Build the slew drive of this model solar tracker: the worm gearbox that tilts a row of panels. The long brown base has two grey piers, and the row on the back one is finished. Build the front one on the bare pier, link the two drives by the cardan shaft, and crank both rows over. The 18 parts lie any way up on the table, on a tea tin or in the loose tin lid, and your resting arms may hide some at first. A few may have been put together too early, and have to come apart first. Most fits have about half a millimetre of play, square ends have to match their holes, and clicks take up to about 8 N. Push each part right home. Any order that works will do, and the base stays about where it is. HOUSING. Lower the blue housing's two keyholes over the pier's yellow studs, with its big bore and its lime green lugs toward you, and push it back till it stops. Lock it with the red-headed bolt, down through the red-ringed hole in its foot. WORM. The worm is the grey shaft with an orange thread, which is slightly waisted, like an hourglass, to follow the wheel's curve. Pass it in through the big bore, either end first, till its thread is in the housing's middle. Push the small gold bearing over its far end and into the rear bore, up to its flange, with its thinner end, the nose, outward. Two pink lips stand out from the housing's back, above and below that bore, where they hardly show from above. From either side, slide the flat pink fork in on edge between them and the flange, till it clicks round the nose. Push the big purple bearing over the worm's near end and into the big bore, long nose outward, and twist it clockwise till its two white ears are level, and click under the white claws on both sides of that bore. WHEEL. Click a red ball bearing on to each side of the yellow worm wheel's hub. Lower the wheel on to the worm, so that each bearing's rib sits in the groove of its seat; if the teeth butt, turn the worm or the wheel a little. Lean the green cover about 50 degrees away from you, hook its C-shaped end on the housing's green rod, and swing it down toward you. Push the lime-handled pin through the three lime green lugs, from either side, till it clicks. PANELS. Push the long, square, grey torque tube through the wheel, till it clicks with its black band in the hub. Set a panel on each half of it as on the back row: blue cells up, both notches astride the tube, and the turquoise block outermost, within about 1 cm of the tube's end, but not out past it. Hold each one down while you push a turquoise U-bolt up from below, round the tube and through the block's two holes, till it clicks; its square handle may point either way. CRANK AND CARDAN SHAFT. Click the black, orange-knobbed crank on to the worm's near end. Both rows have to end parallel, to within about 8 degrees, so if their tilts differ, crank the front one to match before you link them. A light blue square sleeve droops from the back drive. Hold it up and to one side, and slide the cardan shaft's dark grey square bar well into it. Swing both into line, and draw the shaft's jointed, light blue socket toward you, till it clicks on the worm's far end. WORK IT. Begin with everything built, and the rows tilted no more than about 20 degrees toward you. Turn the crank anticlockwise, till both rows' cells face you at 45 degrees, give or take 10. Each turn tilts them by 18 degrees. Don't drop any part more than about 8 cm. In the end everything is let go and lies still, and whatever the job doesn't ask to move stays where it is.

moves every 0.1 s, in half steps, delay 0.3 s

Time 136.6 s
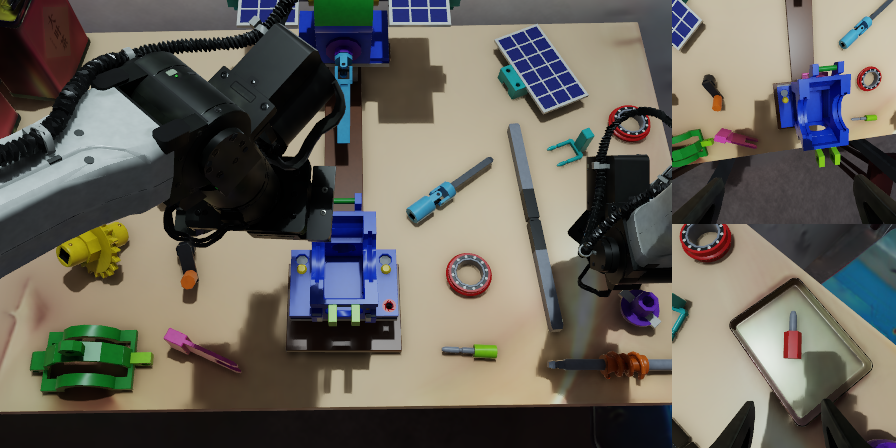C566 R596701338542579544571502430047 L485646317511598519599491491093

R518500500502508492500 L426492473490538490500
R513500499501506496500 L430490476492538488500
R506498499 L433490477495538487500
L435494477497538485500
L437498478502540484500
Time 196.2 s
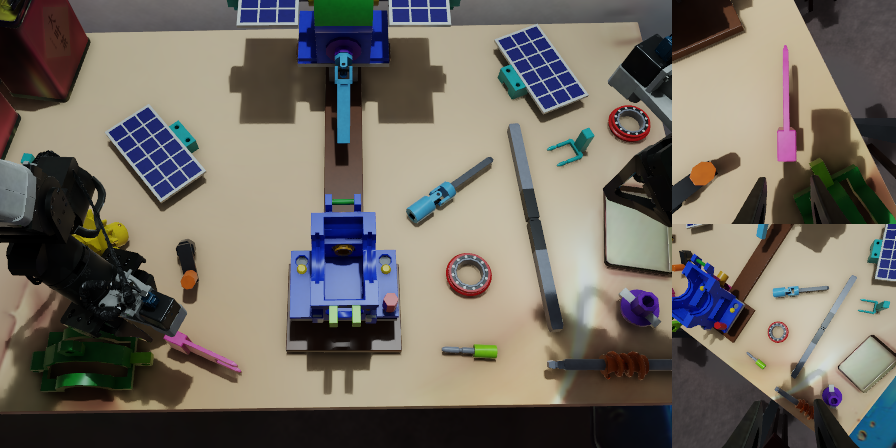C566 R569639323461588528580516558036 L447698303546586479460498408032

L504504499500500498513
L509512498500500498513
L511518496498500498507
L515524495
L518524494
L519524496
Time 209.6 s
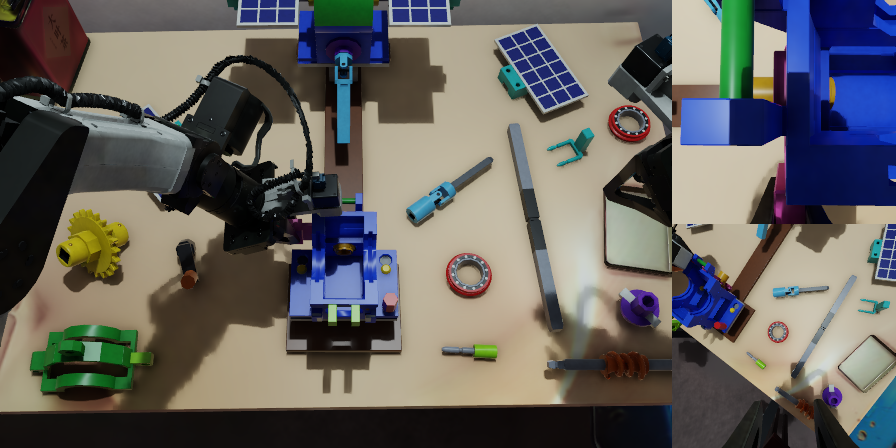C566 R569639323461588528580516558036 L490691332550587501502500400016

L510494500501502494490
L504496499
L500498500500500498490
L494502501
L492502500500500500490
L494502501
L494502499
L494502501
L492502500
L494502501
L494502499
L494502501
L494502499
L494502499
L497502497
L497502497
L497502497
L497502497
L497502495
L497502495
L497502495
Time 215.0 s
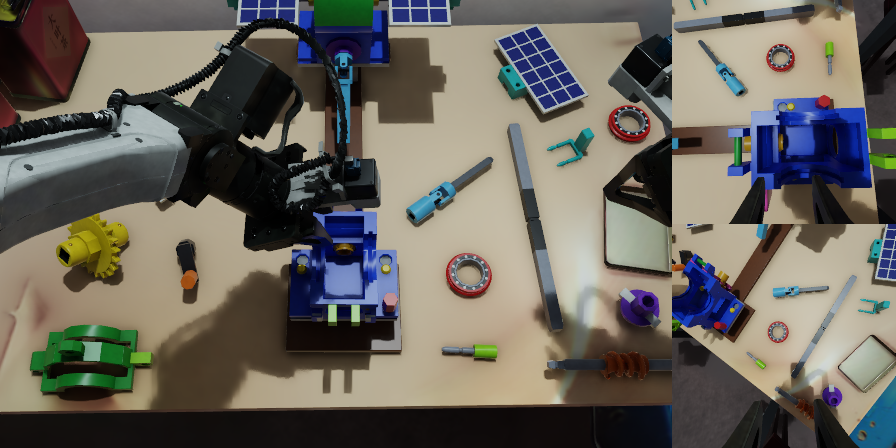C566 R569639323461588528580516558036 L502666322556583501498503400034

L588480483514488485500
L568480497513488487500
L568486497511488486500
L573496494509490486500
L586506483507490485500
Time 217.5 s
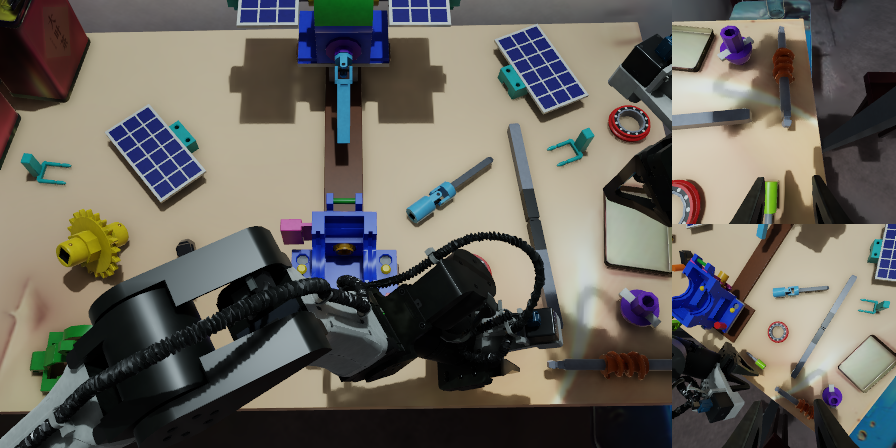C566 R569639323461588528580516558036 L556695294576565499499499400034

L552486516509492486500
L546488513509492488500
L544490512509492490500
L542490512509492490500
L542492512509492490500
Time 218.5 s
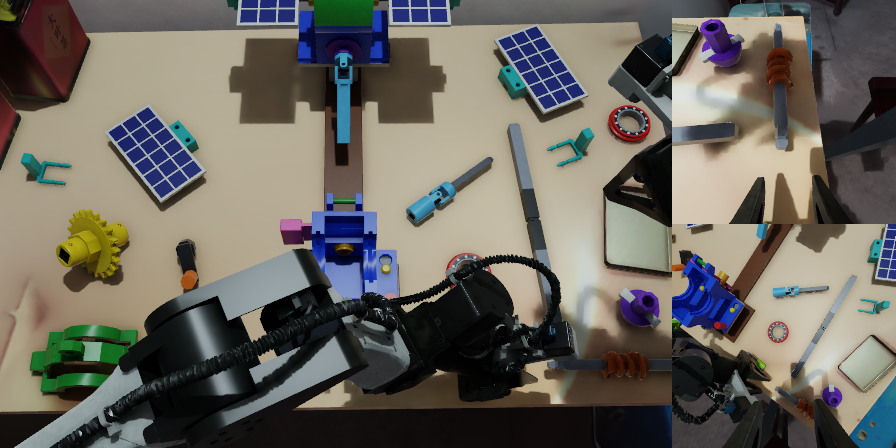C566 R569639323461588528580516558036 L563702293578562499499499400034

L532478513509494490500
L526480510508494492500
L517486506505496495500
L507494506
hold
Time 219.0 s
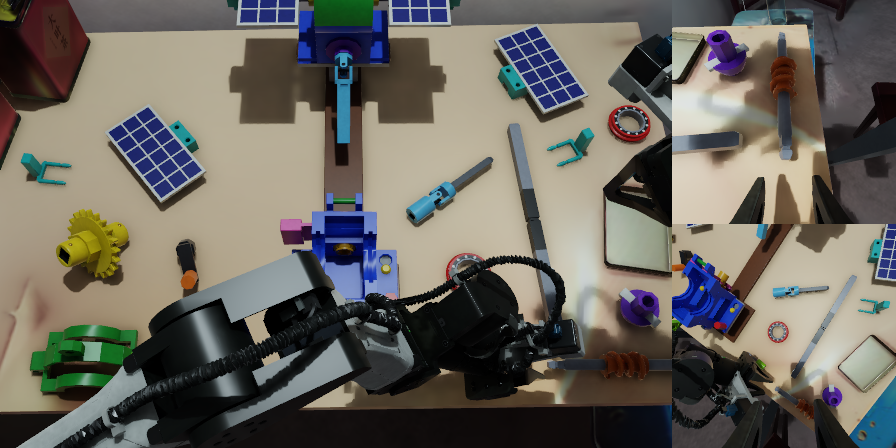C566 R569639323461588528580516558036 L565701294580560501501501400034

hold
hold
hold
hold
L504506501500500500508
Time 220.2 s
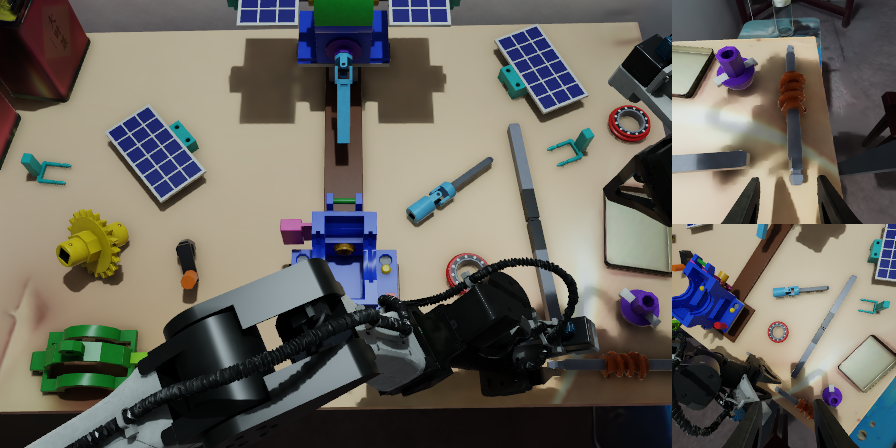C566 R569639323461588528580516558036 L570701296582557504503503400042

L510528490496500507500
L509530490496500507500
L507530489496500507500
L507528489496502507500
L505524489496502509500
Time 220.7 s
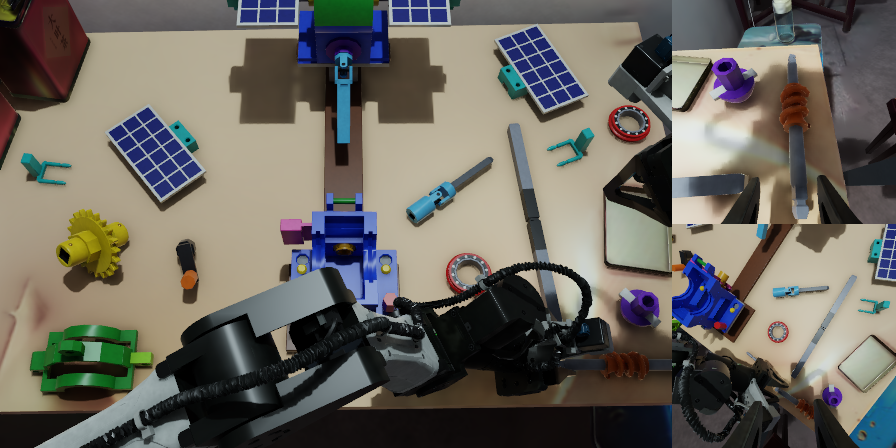C566 R569639323461588528580516558036 L575703296583555505503504400042

L504522491496502509500
L505522489496500509500
L505524489496500507500
L499524487496502509500
L495522487496502509500
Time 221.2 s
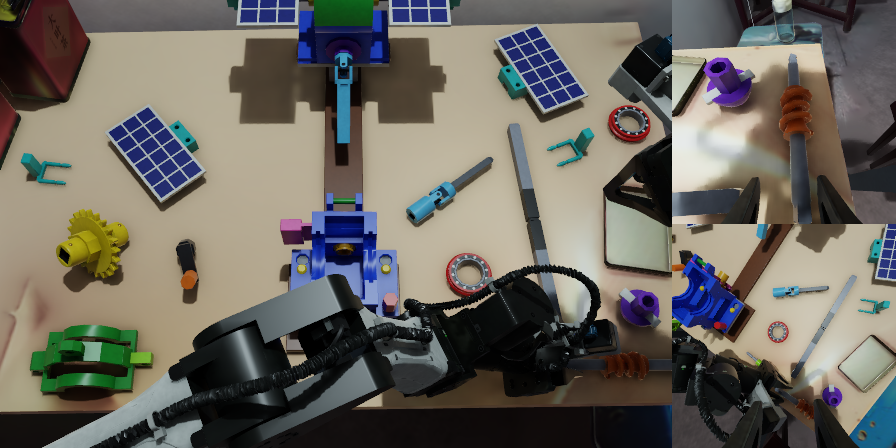C566 R569639323461588528580516558036 L578705297583555505503504400042

L492518488496502509500
L492514490496500507500
L492514490496500507500
L492514490496502507500
L494512490497502505500
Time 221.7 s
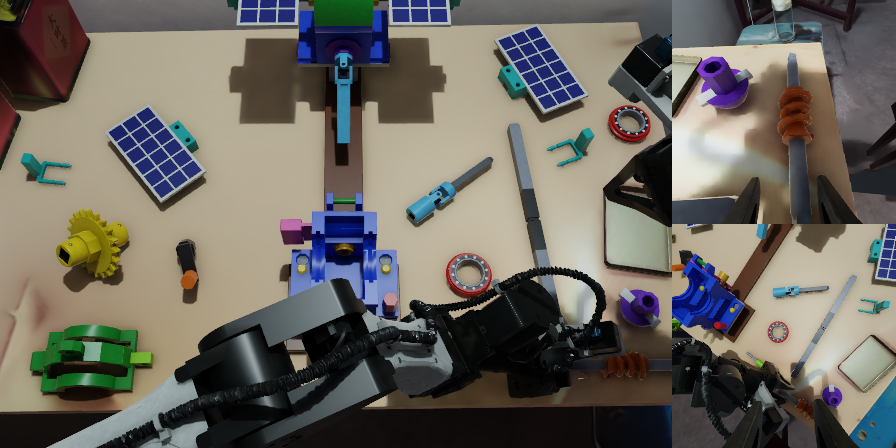C566 R569639323461588528580516558036 L579706296583556504503504400042

L495510493
L497506495
L499504496
hold
L498502498500500500460
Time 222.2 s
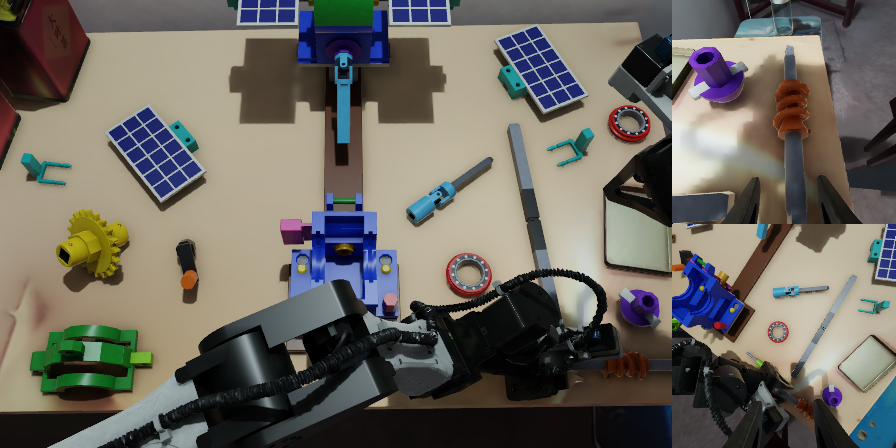C566 R569639323461588528580516558036 L578707295582558504502503400042

L500500498500500500460
L500500498500500500482
L500500500500500500488
L500500500500500500488
L500500500500500500488
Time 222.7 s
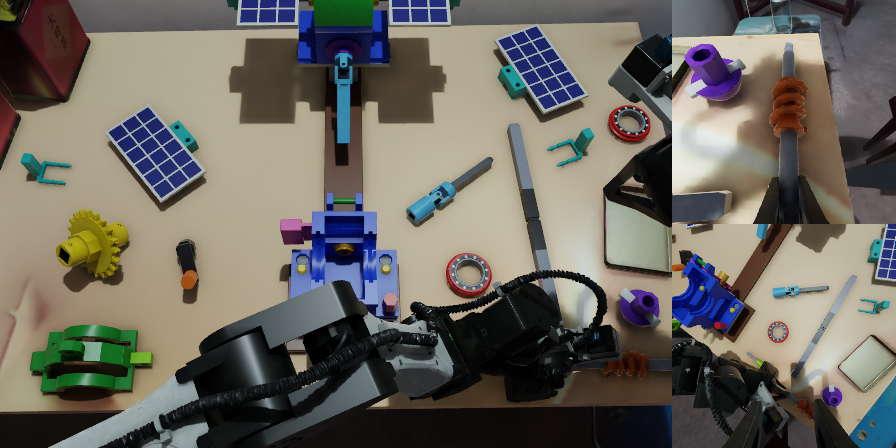C566 R569639323461588528580516558036 L578708295581558503502503400014

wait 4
L500488500
L500474500
L500454500
L498434500
L490412498494494507490
L486390497491488512490
L478378499488480518490
L471372500487474522490
L453380498486468526490
L435394496485464531490
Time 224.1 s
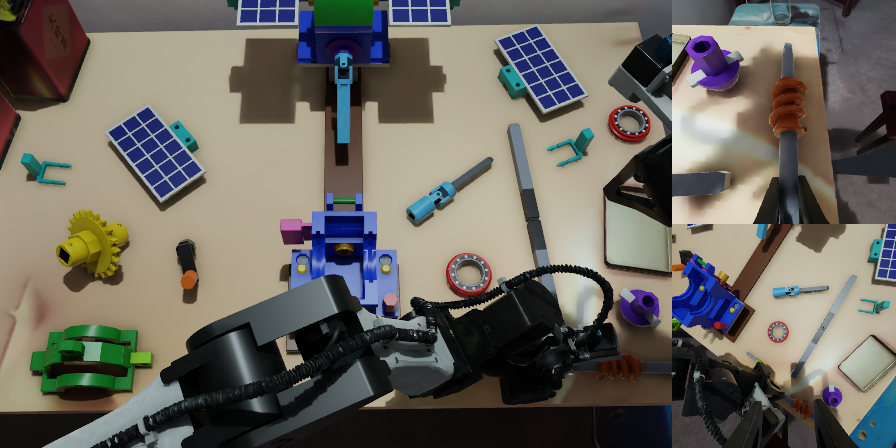C566 R569639323461588528580516558036 L575703293577564502505498400014

L419412488486464536490
L412424482488464536490
L426440483493470529490
L425444477495472530490
L422444474497470530490
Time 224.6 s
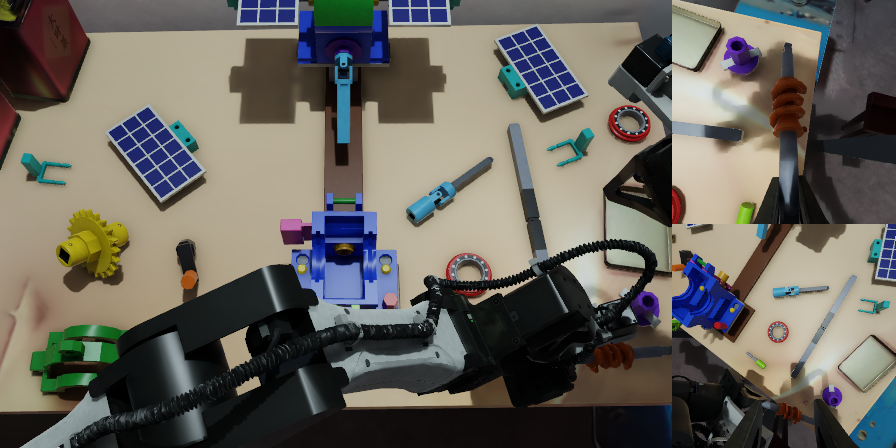C566 R569639323461588528580516558036 L567687291563577507523491403014

L435448481499476522490
L437442482502478519490
L437444482504478519490
L427446477505476522490
L429446471507478522490
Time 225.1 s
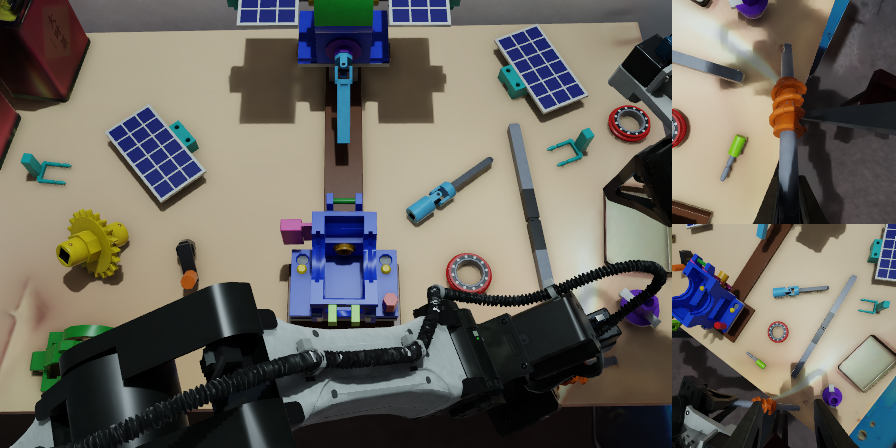C566 R569639323461588528580516558036 L555682284546588511537491408014

L429448471510480521490
L426450473512480521490
L425454477512480521490
L427456479514480522490
L430460484514478520490
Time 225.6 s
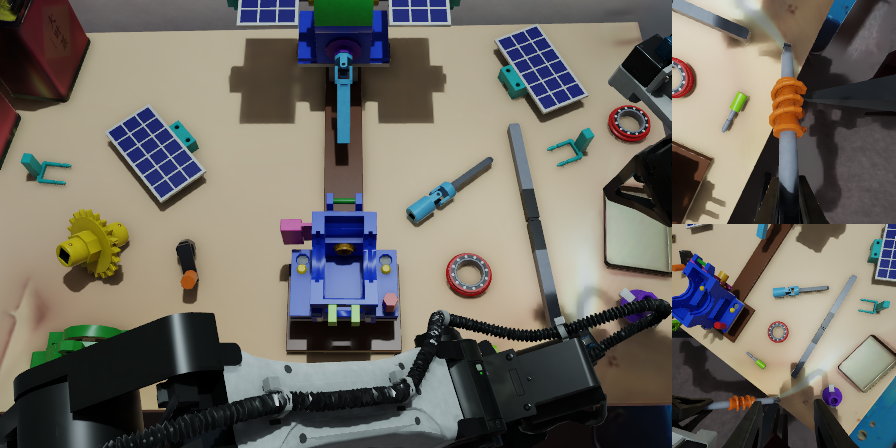C566 R569639323461588528580516558036 L545679277533593515547498412014

L429464486514478518490
L430466490516478518490
L430468492516478518490
L434468493518476519490
L433470495519476517490
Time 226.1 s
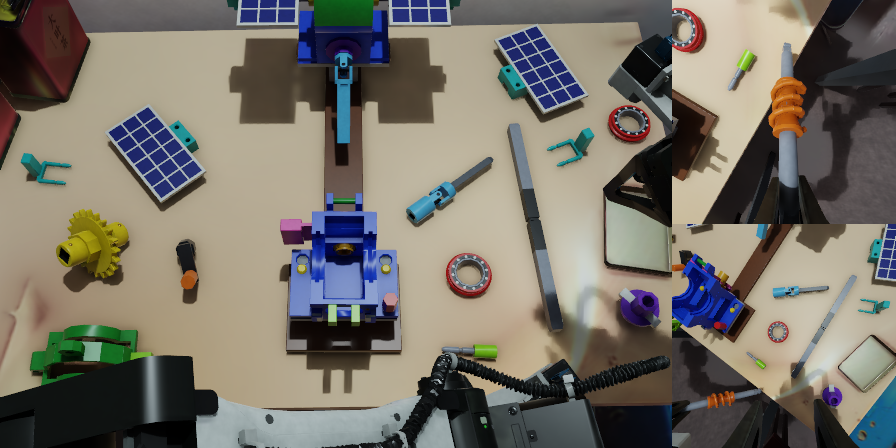C566 R569639323461588528580516558036 L536677270520596521555507417014

L433472497521476517490
L433476499521474517490
L428480500524470520490
L424486499528468523490
L418496500535464524490
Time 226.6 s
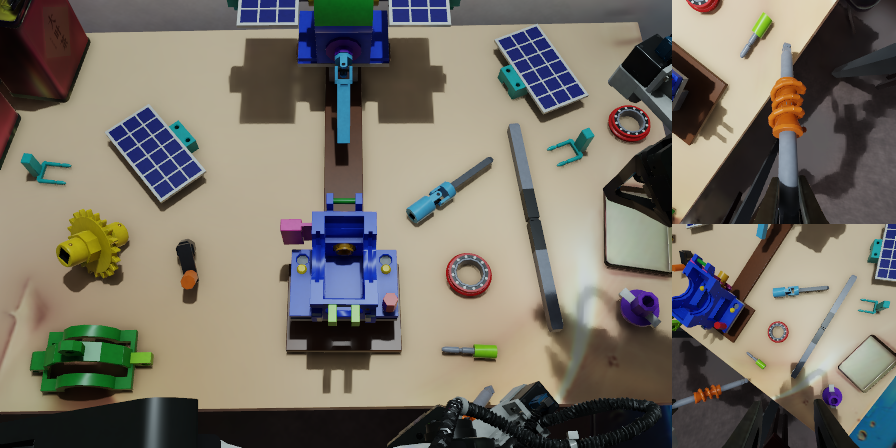C566 R569639323461588528580516558036 L530678265508595529562518424014

L416506499539460527490
L417516504545458527490
L424512509548458523490
L431504513554460516490
L437498516557462513490
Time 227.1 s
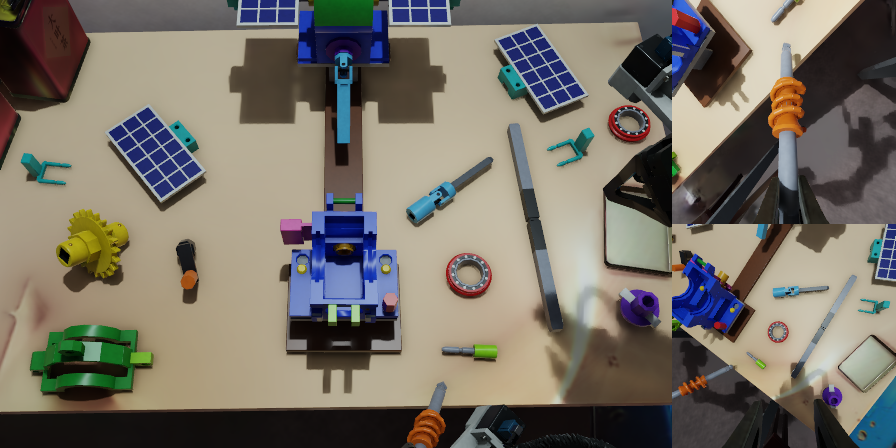C566 R569639323461588528580516558036 L521680260493591541573532440013

L441496517561468510490
L442494520564472508490
L446488523564476506490
L449482525563482504490
L456474531561486502490
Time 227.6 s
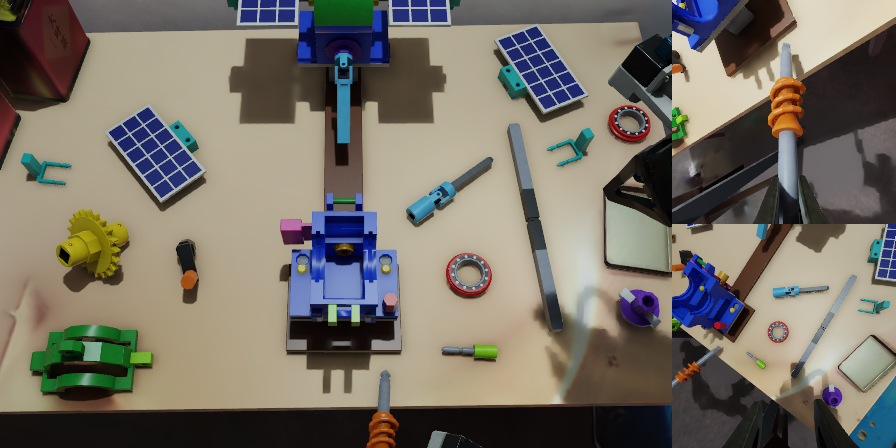C566 R569639323461588528580516558036 L513689257478578558582547468013

L460470532559492501490
L469464530548496505490
L474460533539500509490
L478456536533504509490
L479458540532506511490
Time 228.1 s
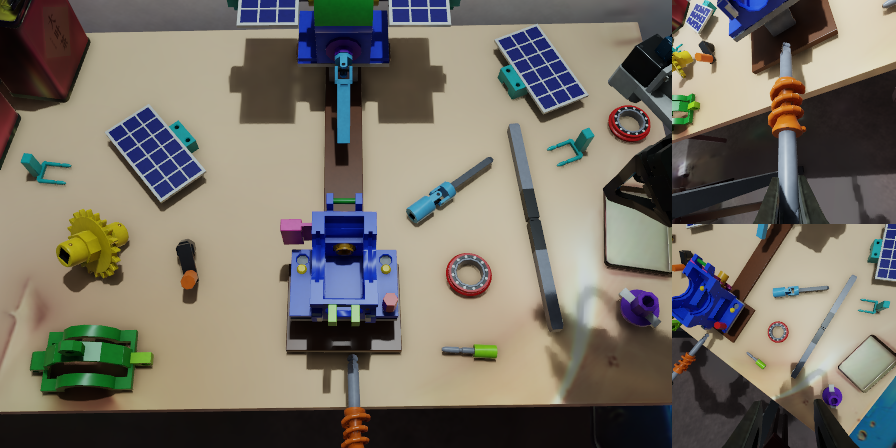C566 R569639323461588528580516558036 L508694258472561574587548493013

L474462541532506513490
L472466543529506517490
L471464537525504518490
L473460531522506521490
L473460529517506522490
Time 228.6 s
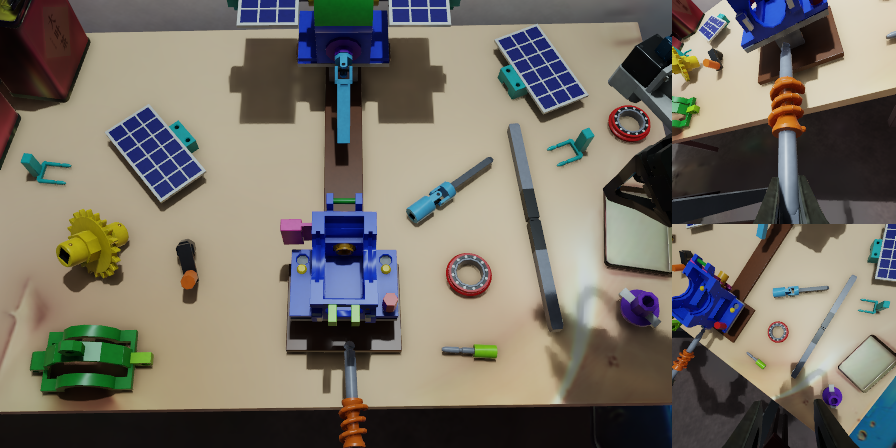C566 R569639323461588528580516558036 L508694260475554581590543500013

L471462526517506524490
L471462526515506524490
L471462526515506524490
L472466522513504523490
L475470519510502521490
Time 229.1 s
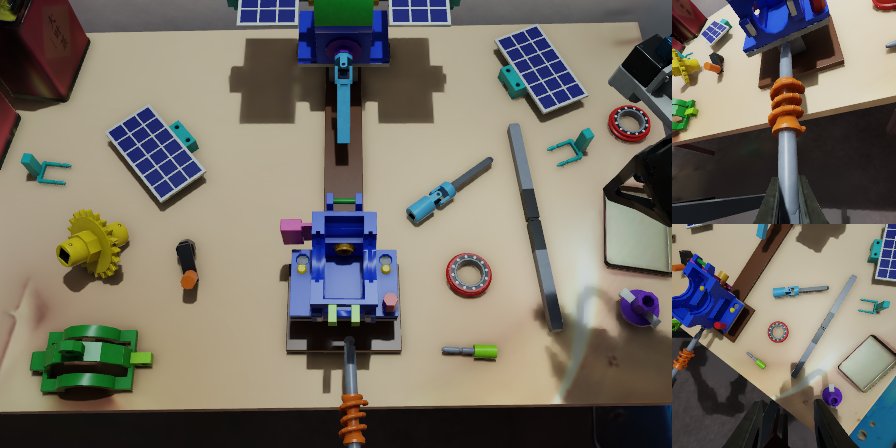C566 R569639323461588528580516558036 L508694261476551582591541501013

L481476512507500516490
L484484507505500513490
L489490502502500509490
L494496501
hold
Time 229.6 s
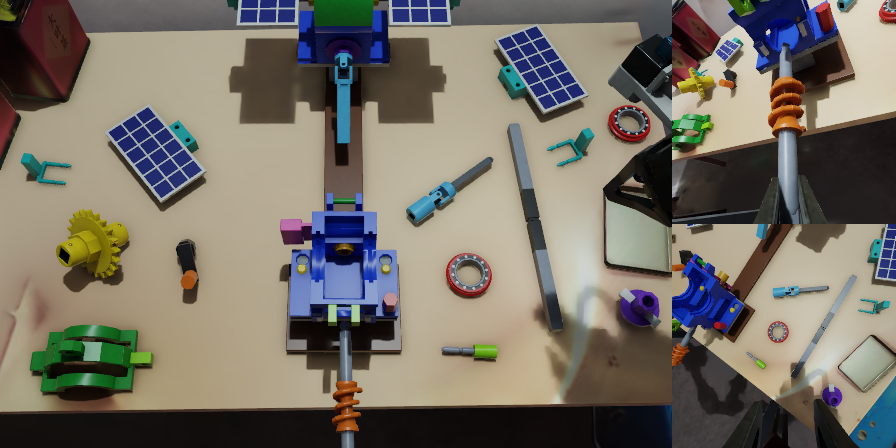C566 R569639323461588528580516558036 L505691264474544586588548502013

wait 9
L502504502
L503504507500502498490
L501504515
L503504521
L511502533499502494490
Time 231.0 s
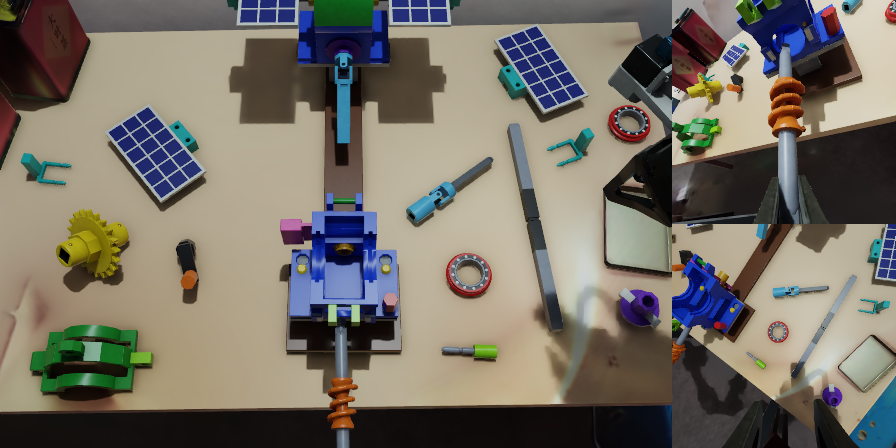C566 R569639323461588528580516558036 L504689264473542586586551503014

L517500541500504492490
L520496548500504492490
L522492548500504490490
L525488536499504487490
L524486528497502487490
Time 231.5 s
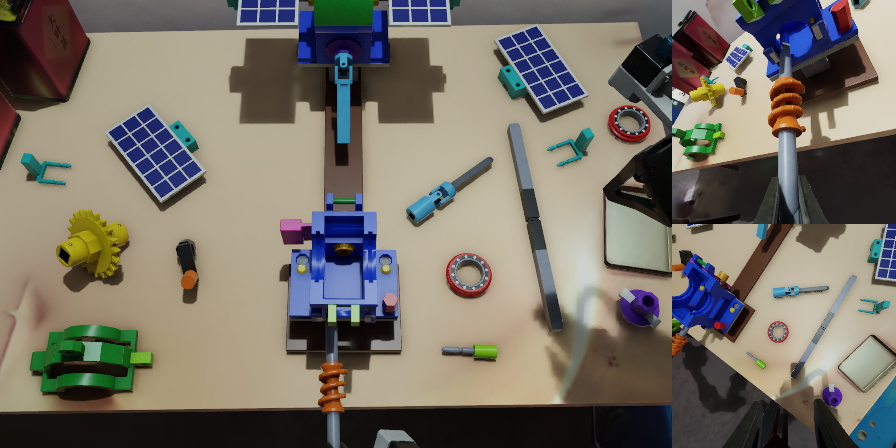C566 R569639323461588528580516558036 L501691270470541586584554503014

L526484522497502485490
L526484522497500485490
L525484524497500485490
L526484520497500485490
L525484518497500485490
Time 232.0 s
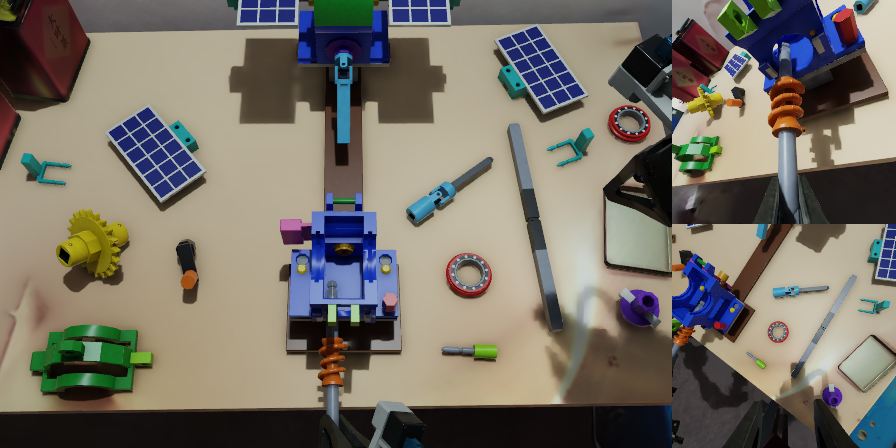C566 R569639323461588528580516558036 L501692277471539587583556502014

L525484518497500485490
L525484518497500485490
L525484518498500483490
L524482512498500483490
L523482507500500484490
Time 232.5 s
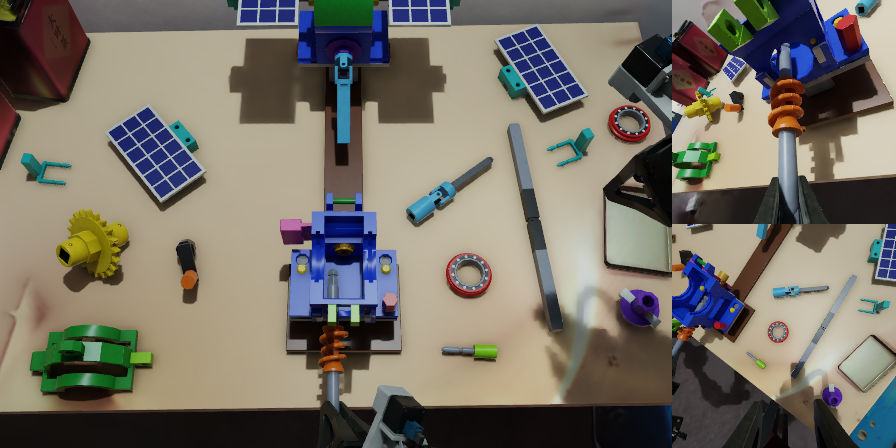C566 R569639323461588528580516558036 L501692281471540587583556502014

L524484503499500485490
L524484503499500485490
L524484503499500485490
L524484503499500485490
L522484501499500485490
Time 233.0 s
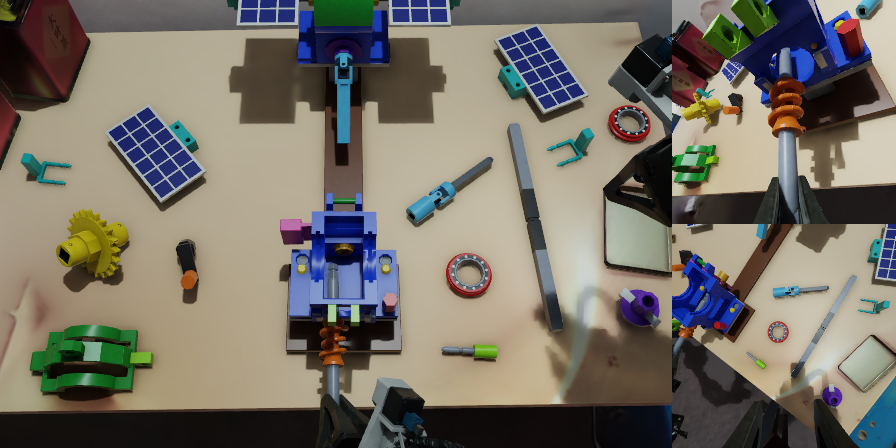C566 R569639323461588528580516558036 L501692282471540587583556502014

L520486501499500487490
L513492499500500492490
L504500499
hold
hold
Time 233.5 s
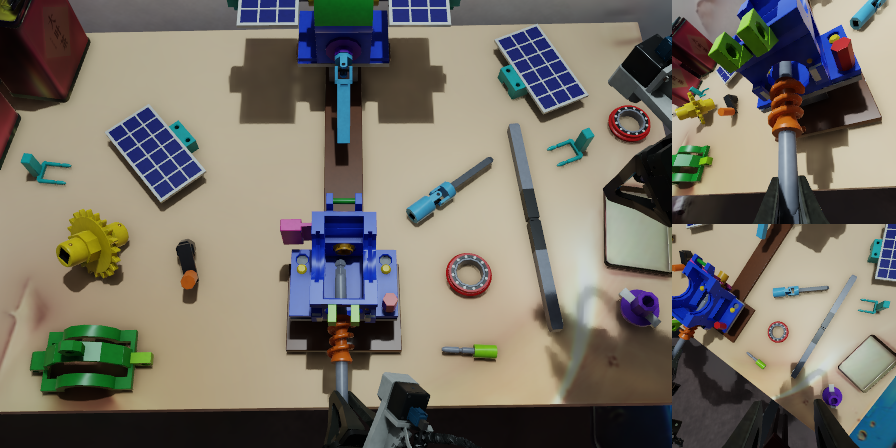C566 R569639323461588528580516558036 L504690283473542587586550502014

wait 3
L499502504
L498502508500502500490
L497502512
L499500514
L503496513
L508492510
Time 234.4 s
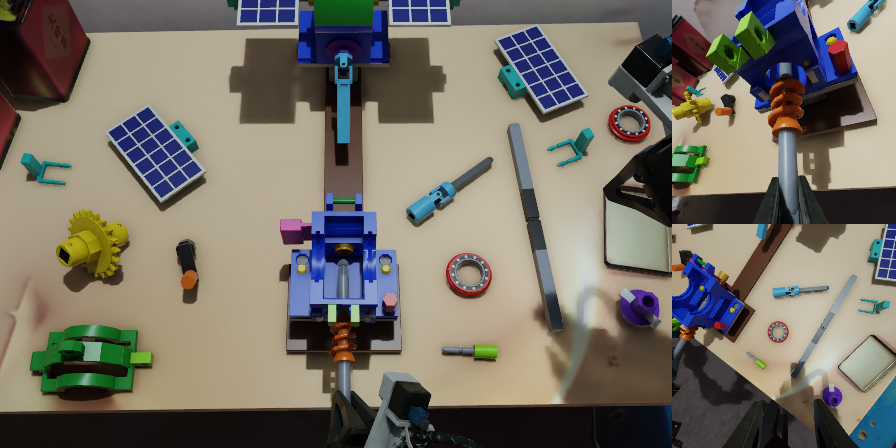C566 R569639323461588528580516558036 L504690283474543587587550502014

L506490508
L507490506
L505488505
L505488507
L505488507
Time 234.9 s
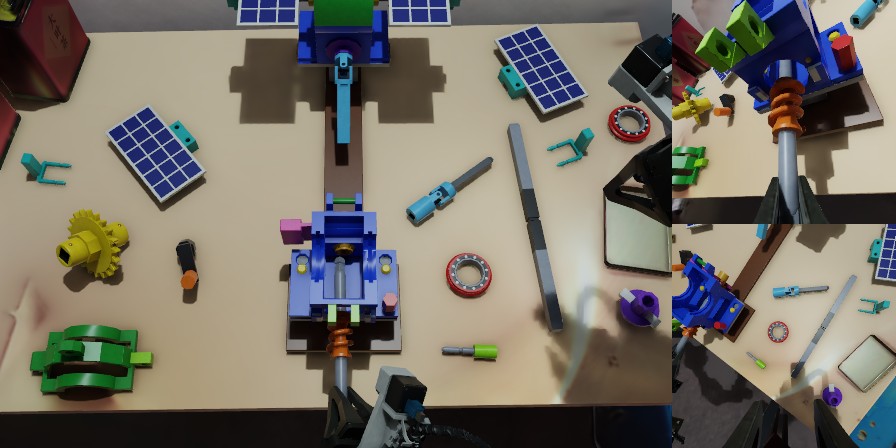C566 R569639323461588528580516558036 L504691284474543586587550501014

L505490507
L505494507
L501496504
hold
L500498502
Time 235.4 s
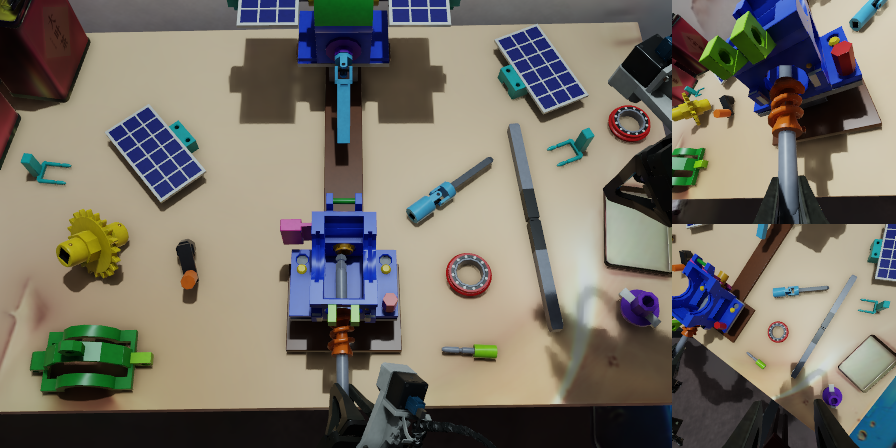C566 R569639323461588528580516558036 L504690285474544586587549501014

L502498502
L502500502
L501500504
L501500504
L501500506
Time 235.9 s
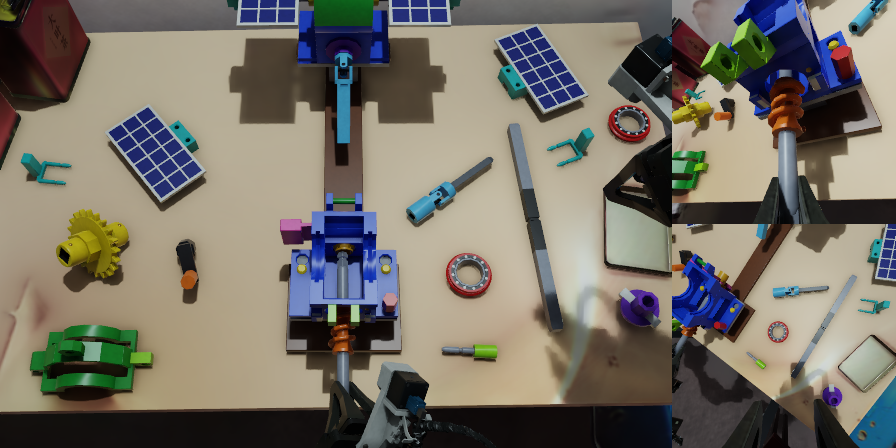C566 R569639323461588528580516558036 L504690286475543587587549501014

L501500506
L500500508
L500500510
L500500508
L501500504
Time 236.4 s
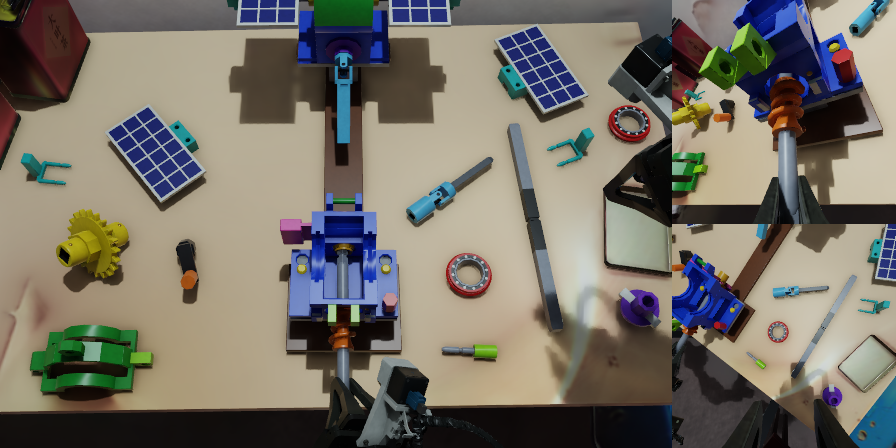C566 R569639323461588528580516558036 L504690287475543587587549501014

L500502502
hold
hold
L499500506
L499500512
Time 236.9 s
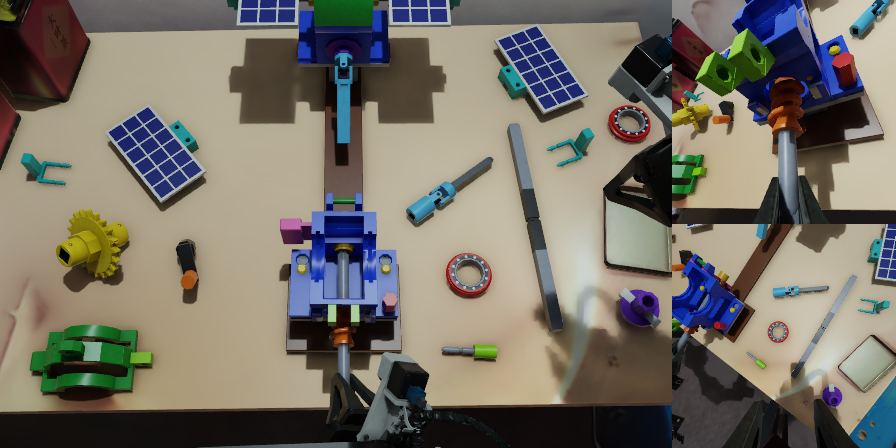C566 R569639323461588528580516558036 L504690288475543587587549501014

L499498514
L499498512
L500500508
L501500504
L499500504
hold
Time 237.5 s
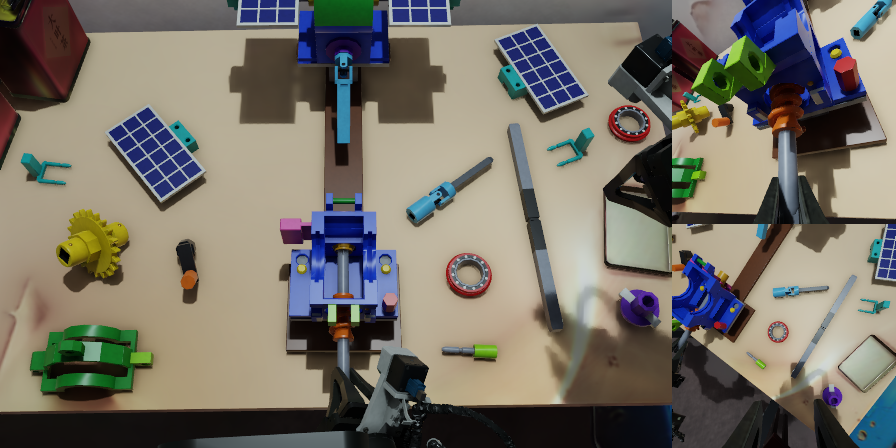C566 R569639323461588528580516558036 L504690290475543587587549501014

hold
L502500502
L501500504
hold
hold
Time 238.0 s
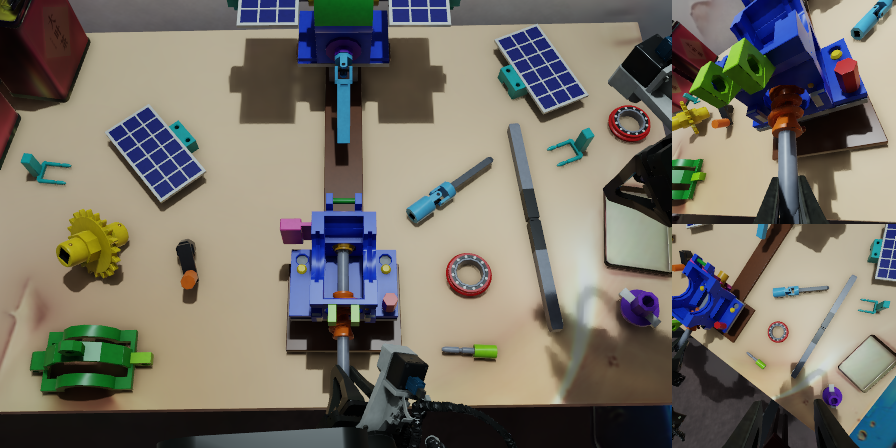C566 R569639323461588528580516558036 L504690290475543587587550501014

hold
L500500502
hold
L500500502
L500500502
L499500504
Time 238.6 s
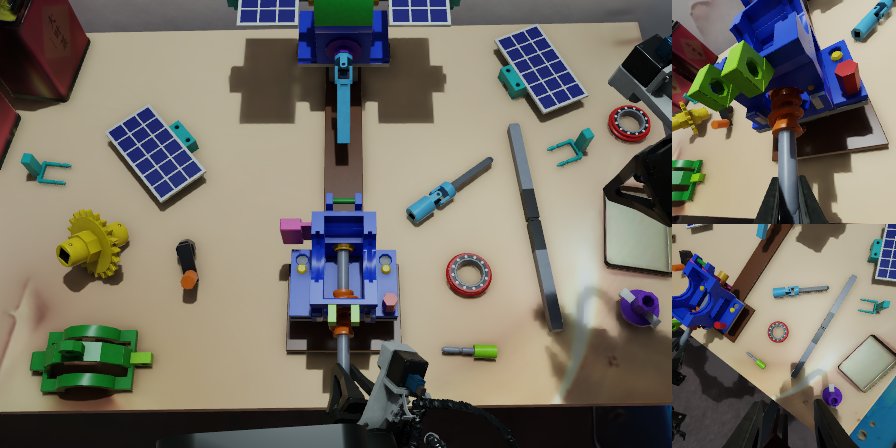C566 R569639323461588528580516558036 L504690291475543587587549501014

L501500506
L500500508
L500500510
L499500514
L500498518
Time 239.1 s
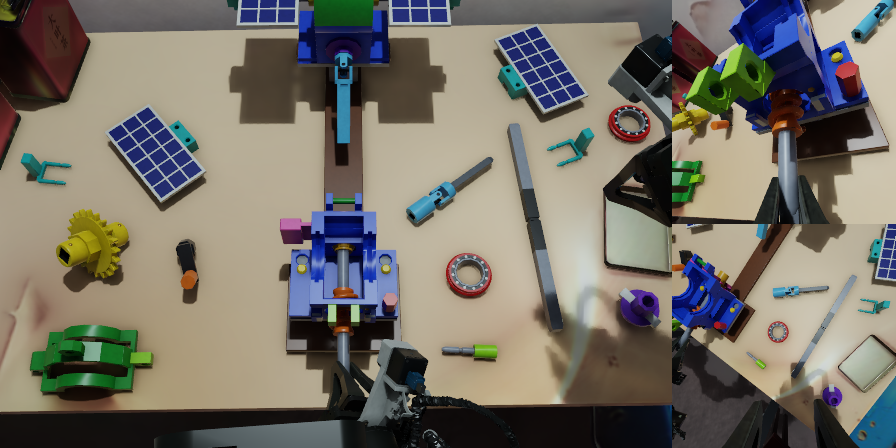C566 R569639323461588528580516558036 L504690291475543587587549501014

L501500525
L500500529
L499500531
L499500531
L501500533
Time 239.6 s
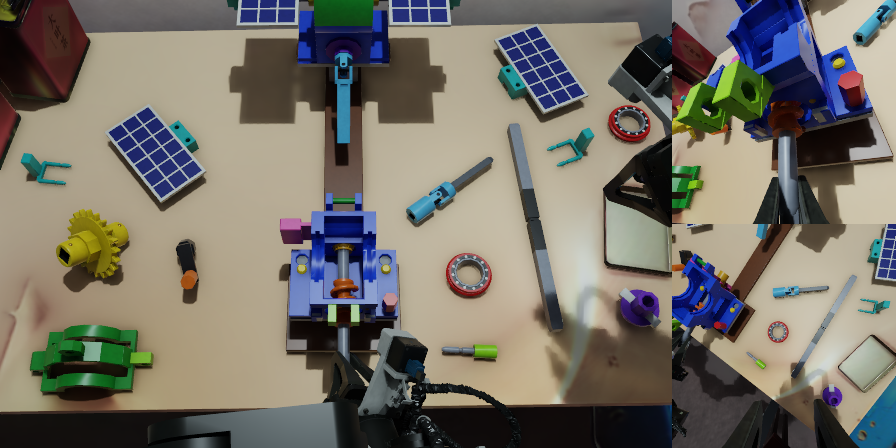C566 R569639323461588528580516558036 L504690294475543587587549501014

L501500533
L501500525
L499498520504500499490
L500498518
L499496520
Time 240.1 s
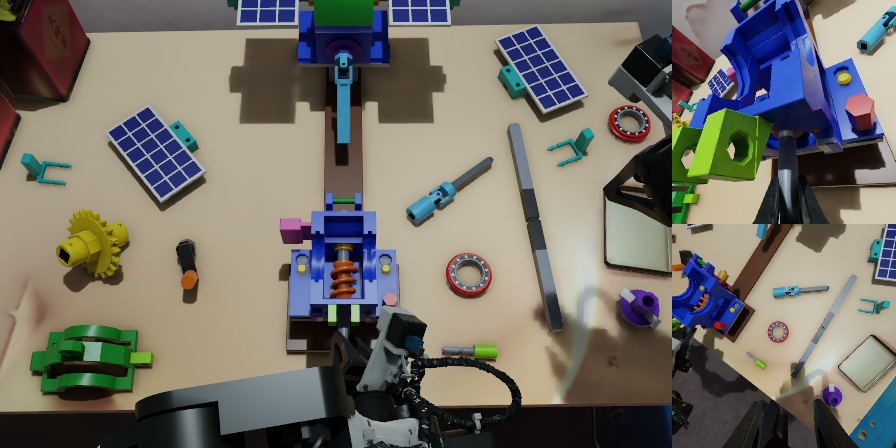C566 R569639323461588528580516558036 L504690300475543586587549501014

L499496520
L501496515
L500496508
L500498500
L501502494500500500490
